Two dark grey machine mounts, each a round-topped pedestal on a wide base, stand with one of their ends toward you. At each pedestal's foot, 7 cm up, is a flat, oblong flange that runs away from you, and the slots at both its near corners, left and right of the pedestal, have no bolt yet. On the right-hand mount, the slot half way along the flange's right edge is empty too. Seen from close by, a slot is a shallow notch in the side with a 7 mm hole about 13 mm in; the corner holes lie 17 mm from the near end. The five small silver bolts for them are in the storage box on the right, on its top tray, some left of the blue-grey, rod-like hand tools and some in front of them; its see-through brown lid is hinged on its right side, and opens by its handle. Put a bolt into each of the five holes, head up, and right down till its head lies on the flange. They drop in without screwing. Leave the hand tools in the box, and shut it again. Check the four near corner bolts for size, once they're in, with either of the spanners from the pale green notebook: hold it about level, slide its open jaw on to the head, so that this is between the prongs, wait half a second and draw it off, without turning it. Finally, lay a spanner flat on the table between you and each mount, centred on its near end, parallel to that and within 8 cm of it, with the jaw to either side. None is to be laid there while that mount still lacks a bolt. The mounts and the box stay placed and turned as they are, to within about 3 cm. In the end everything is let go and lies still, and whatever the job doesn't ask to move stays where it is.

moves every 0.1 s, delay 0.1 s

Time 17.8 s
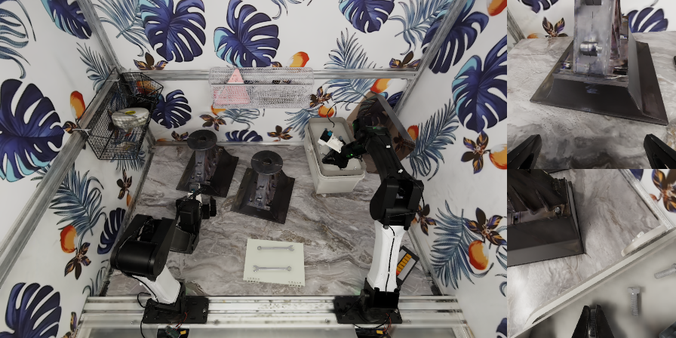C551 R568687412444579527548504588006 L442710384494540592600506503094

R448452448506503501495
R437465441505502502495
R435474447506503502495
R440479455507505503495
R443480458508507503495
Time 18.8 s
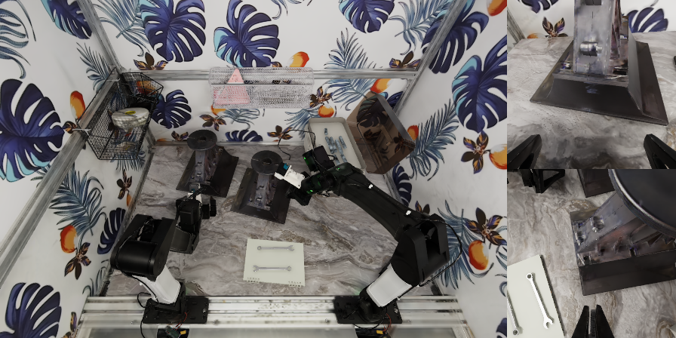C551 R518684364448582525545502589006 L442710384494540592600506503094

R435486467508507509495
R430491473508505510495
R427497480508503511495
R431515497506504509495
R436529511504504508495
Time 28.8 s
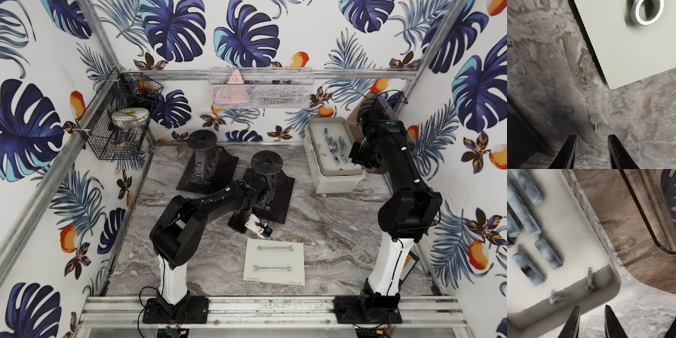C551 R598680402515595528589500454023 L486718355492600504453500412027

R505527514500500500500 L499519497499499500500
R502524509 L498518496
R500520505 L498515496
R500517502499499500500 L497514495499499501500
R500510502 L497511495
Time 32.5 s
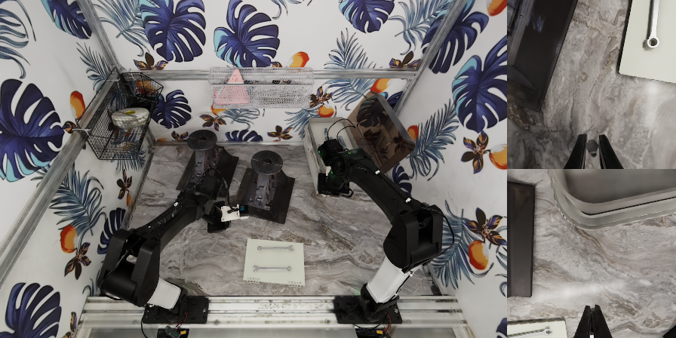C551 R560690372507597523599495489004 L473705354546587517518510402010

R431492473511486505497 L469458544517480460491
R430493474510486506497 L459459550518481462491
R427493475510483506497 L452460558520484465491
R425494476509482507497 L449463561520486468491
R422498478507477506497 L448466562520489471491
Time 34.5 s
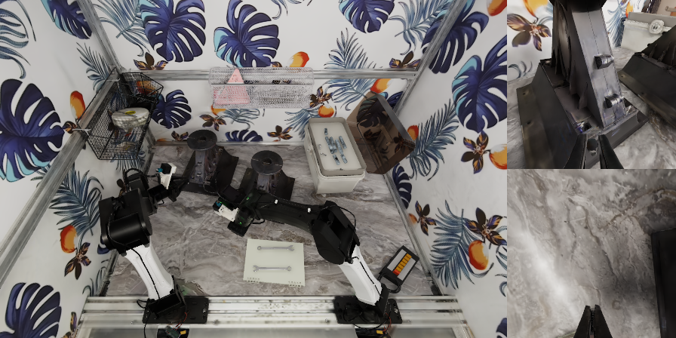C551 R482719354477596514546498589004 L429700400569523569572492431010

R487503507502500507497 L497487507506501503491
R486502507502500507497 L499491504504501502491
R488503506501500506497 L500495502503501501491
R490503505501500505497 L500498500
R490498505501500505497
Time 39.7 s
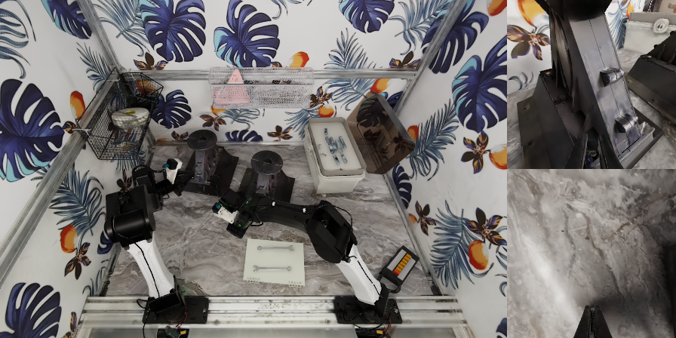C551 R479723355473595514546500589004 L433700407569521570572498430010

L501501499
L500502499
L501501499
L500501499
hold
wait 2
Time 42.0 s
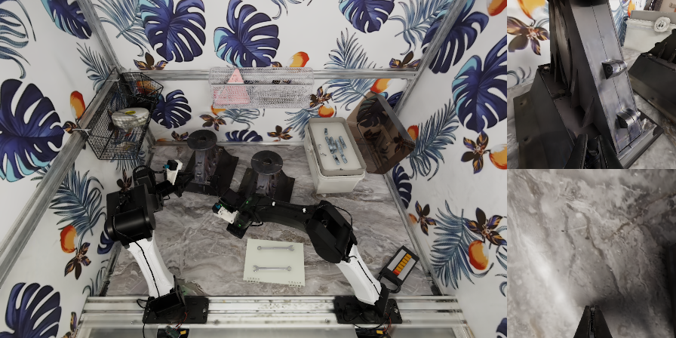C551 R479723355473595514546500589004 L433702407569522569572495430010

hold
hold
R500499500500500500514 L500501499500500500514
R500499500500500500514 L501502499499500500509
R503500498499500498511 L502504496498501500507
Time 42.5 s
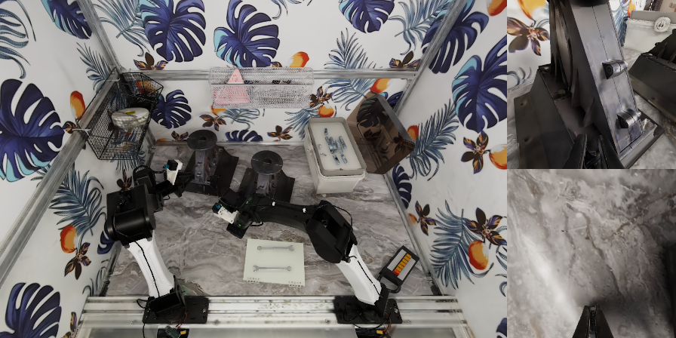C551 R479723355473595514546500589016 L433702407569522569572496430020

R507501495498500497500 L504506494497502499500
R506487498499502498500 L498502484497503501500
R504472501500503499500 L492497475498504502500
R515450502503508501500 L491488457497505507500
R525429504505512504500 L490474443498505511500
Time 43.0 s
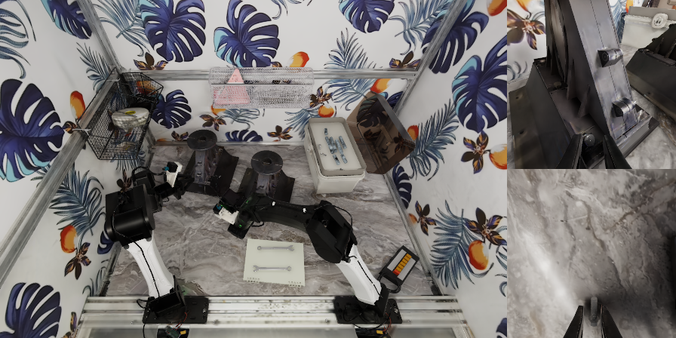C551 R481722354476596513547500588016 L431704402570525567571493429019

R542418502507516505500 L510471430498510516500
R555419499507518504500 L530476422496515519500
R561430497506519503500 L545489416491518519500
R561439496505519502500 L549497414487518520500
R560445502505519502505 L548500414486517522500
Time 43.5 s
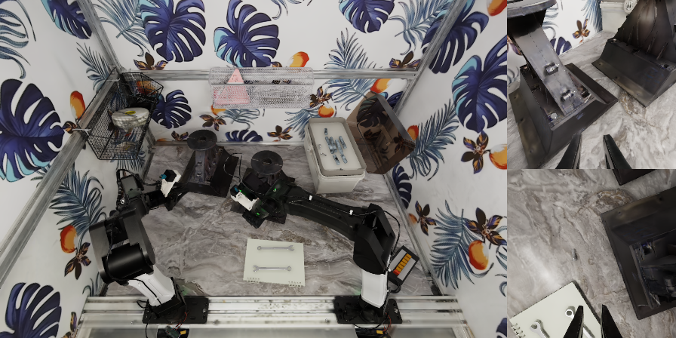C551 R499691355473592527564496577016 L438691378570541558560509421019

R560446508505519503505 L544500415486516524500
R561451520506520504500 L539501418487515527500
R562457529507520505500 L535504421487514530500
R561468540507520505500 L536508428489516534500
R558476547507519504500 L537511434491518537500
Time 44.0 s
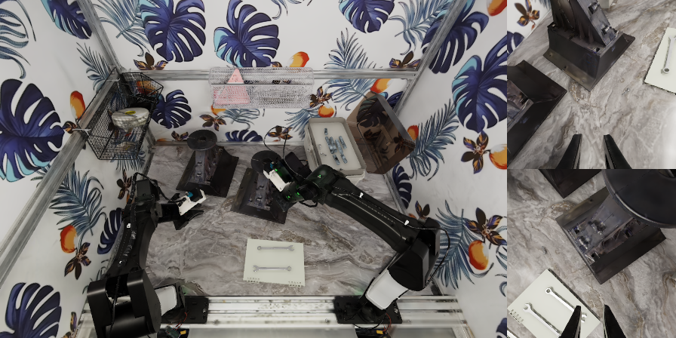C551 R523672365475587542582496557020 L456685352563567540535521409019

R553485554506517504500 L535519450493522538504
R547489560507515504500 L529522466495522539500
R541492567508513505500 L520530491496521540500
R536497571509512505500 L514536508497520540500
R533502572508510505505 L508544523497519539500
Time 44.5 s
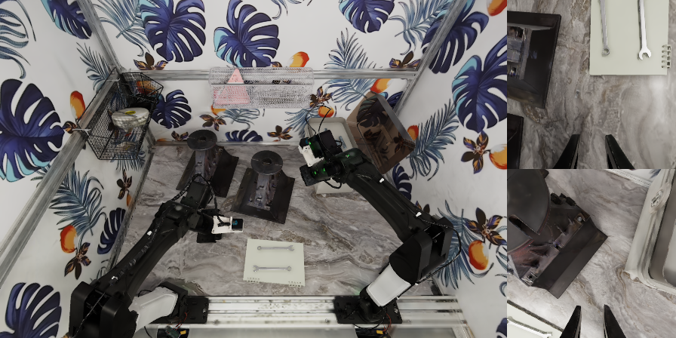C551 R547671388487584552595495532020 L476695339537592513487519403022

R532502572508510505505 L506545530497520538500
R531501572508510505500 L506537530498519532500
R531500570508509504500 L505529527499517527500
R525499561508508504500 L501519519500514521500
R520498553507506504500 L499513513500512517500
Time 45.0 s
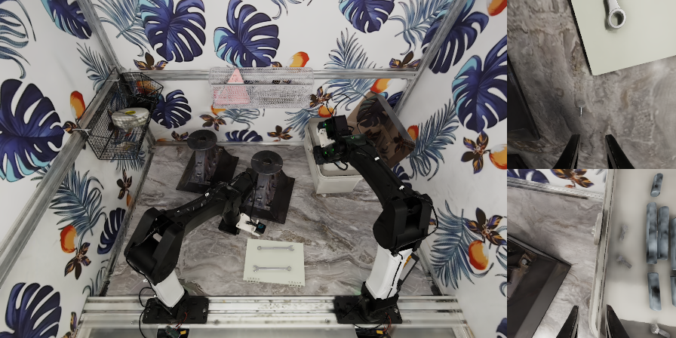C551 R565677416495581558599497513025 L482713352501600504460504408022

R513497540506504503500 L496508506499509513500
R508495532506502503500 L496504502498507511500
R504495523505501502500 L494500498498505508500
R502494520504501502500 L493497496498504506500
R499494516504500502500 L492496494498503505500
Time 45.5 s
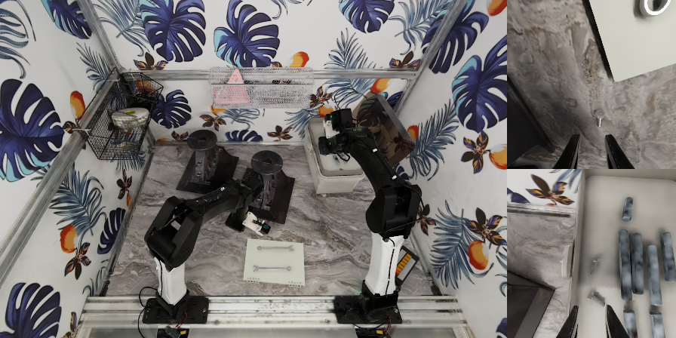C551 R569678424497580561600498509025 L484716355495600504456501410022

R498495511503500502500 L492496493498503505500
R498497506 L492496493498503505500
R497497506 L492496493497503505500
R497497506 L494496494498502504500
R497497506 L496497496498501502500
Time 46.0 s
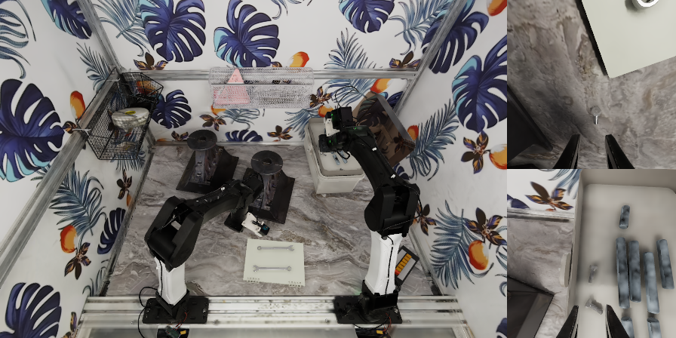C551 R569677426496579561600498509025 L482716354492600503454499411022

R498498505 L498498497
R498498504 L499499498
R499499503
R499499503
R500499502
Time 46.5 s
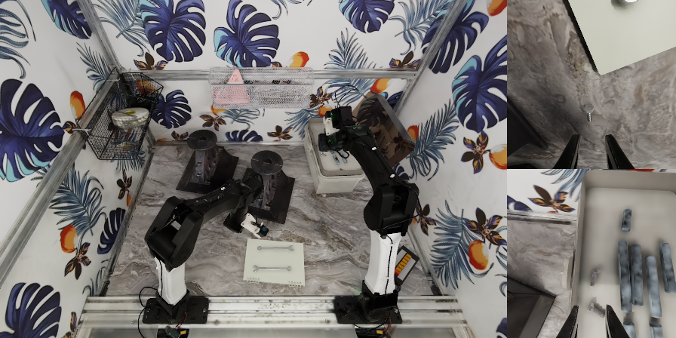C551 R569677427495578562600499509025 L481716353490600502453497412022

hold
hold
hold
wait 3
R500499501501500500500 L507502501502500499507
R499497502 L514504501502501498507
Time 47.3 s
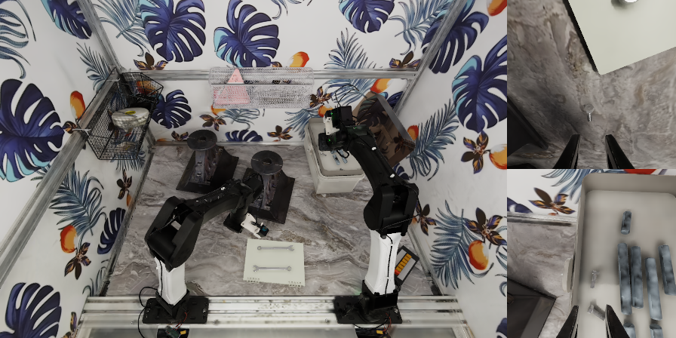C551 R569676427495578563600499509025 L482716353490600502453497412025

R500506509 L513509501
R501514515501500500500 L509514501
R501524518 L503519501
R502529518 L499524498
R501525513 L497525495498498502500
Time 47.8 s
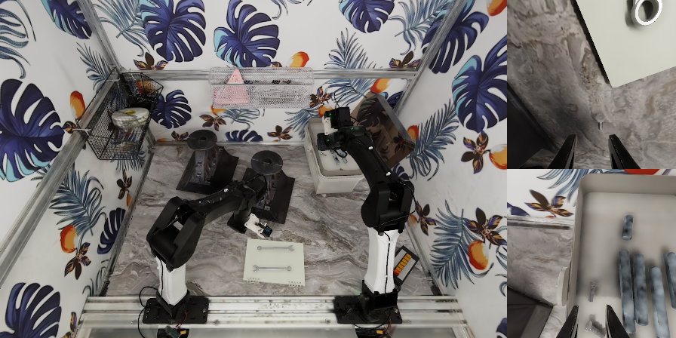C551 R569682432495578563600499508025 L486717355493600506451502413029

R500519508 L497524494497498502500
R499515503500500500500 L497521495497498502500
R499516500 L496520494497498503500
R499513499 L496517493497499503500
R499513498 L496515494497499502500
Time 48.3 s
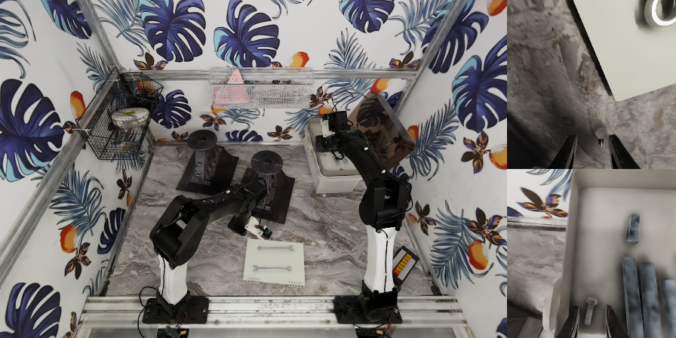C551 R569686435495576564600500508025 L485722354493600505451501413029

R499511497 L496512494497499502500
R499511497 L496512494497499502500
R499511496497500499500 L495511494497499502500
R499508497 L495511493497499502500
R499505498 L495510494497499502500
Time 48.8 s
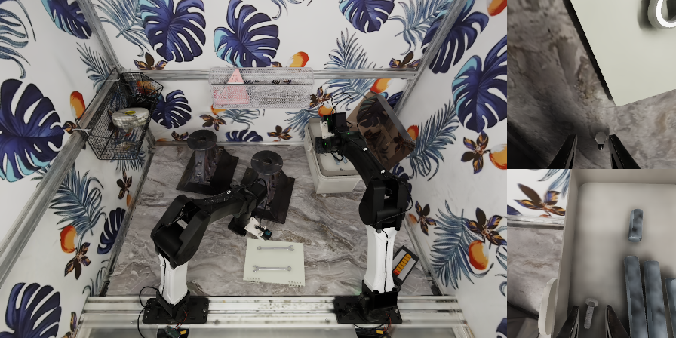C551 R569688435495577564600500508025 L485723354492600504451499413029

R500504498 L498506497
R501504498 L500502499
R501504498 L500502499
R501504498 L499502499
R500504498 L500502499
R500504498 L500502499
R500504498 L499502499
R500504498 L500502499
R501504498 L499502499
R500504498 L499502499
R500503498 L500502499
R500503498498499500475 L499502499500500501471
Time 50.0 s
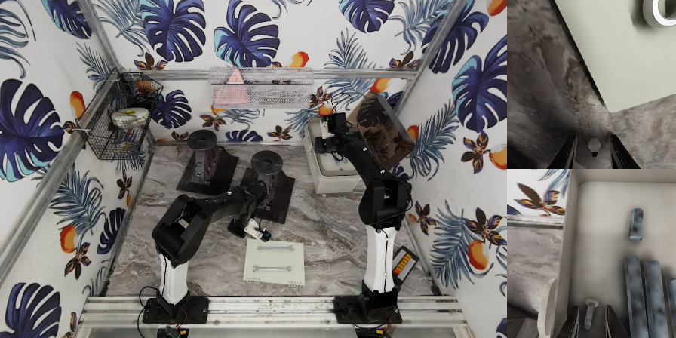C551 R569688435495577564600500508025 L484724353491600503452498412029

R501503497498500500475 L499501499500500501471
R501503495497500499490 L494501493497500503488
R501504493496500499500 L491500489495500504491
R502494487496500499500 L496487493497498502491
R502484481495500499500 L500475498499496500491
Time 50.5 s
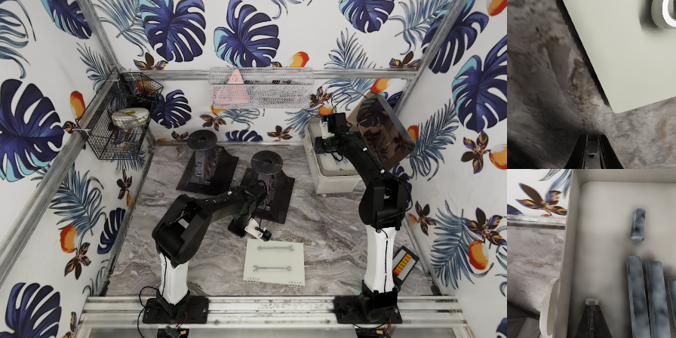C551 R569688435494577564600500508004 L485724353491600503453499412010

R497463472498499499497 L501458512507488492491
R493442463502498500497 L504443530518481483491
R481440448505495500497 L498443537525473477491
R467440440509493501497 L491447540528468474491
R460451436512491502497 L487459536528466474491
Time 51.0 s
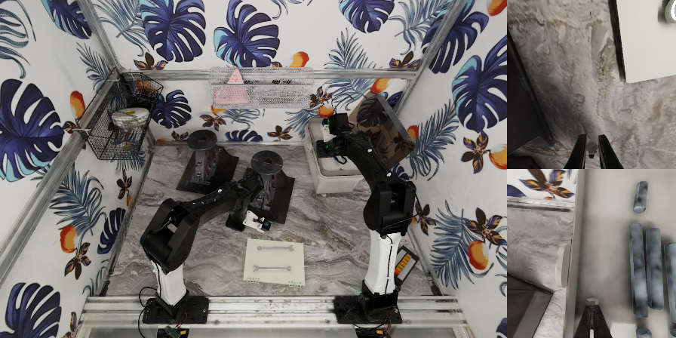C551 R566684418494582556599499512004 L482713358502599515475515405010

R460459442514491503497 L488466536528465474491
R469477447515492504497 L491465538530465473491
R476488452515494504497 L491460541532464471491
R483500455515495505497 L490456543534463471491
R485504459516495505497 L488454543535462471491
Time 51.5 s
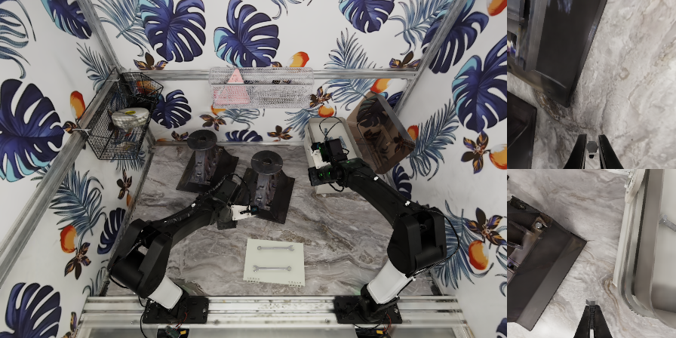C551 R554690388487583553597499525004 L475711364514590541522538410010

R487507463516496506497 L487453543536461472491
R486509465516496506497 L485451542537461472491
R486508474516496507497 L483449541537460471491
R487507481515496507497 L482446539538460471491
R489501498515498507497 L481445538539460470491
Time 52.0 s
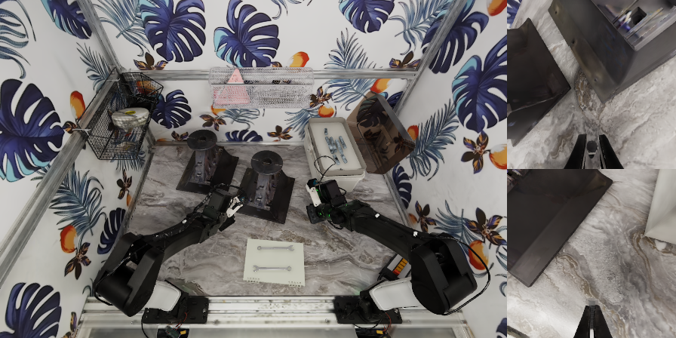C551 R552709364483584551594499533004 L469709371509572569566548442010

R489497509515500507497 L480444535539460470491
R489493517515501507497 L481446533538460470491
R489495518513501506497 L480451530537461471491
R490496518511501505497 L477456528535461472491
R491494517511500505497 L475458525535461472491
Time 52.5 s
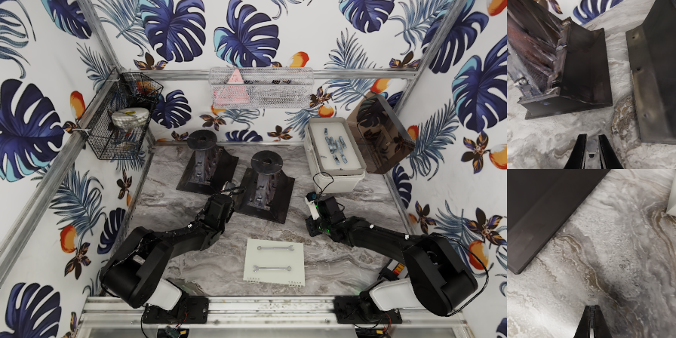C551 R552719362482583553594499534004 L463703380489547588592538491010

R491491518511500505497 L477457525534463473491
R491490517511500505497 L480455527533465474491
R491491517510500505497 L483453531531471477491
R491492516510500505497 L486455533529476480491
R492493515509500504497 L484466528523482486491
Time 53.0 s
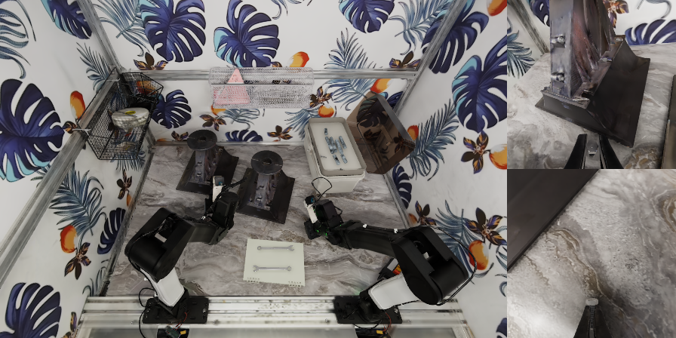C551 R552724362481582554594499534004 L458701389466531589594516530010

R493495512507500503497 L482475525517486490491
R495495509506500503497 L482479520514490493491
R496494506504500502497 L485478517512492495491
R497495504503500501497 L491475513512494496491
R497495504 L495472511511495496491
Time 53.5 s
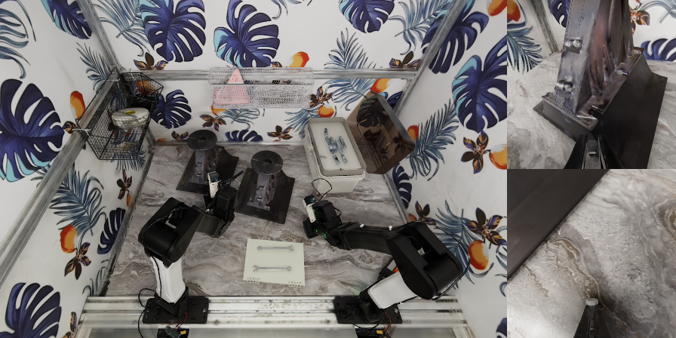C551 R551724364480579558594500534004 L453704394459528587591510540010

R498495504 L496470509511496496491
R498495503 L496471508511496496491
R498495503 L496472507510496496491
R498495503 L496472507510496496491
R498495503 L496474506509496497491
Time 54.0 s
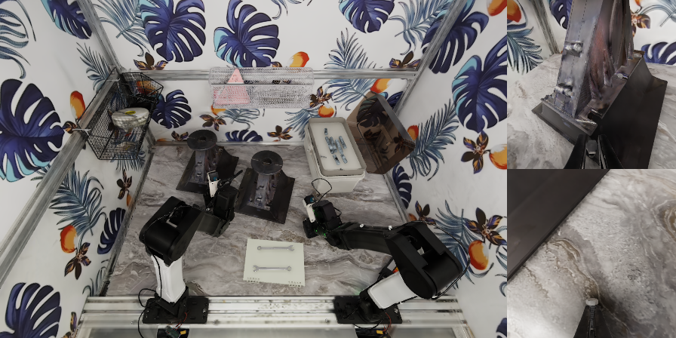C551 R551724364480579558594499534004 L453702395459526587591508541010

R498495503 L496478504508497498491
R498495503 L497484501505498498491
R498495503 L498489500503499499491
R498495503 L500495500
R498495503
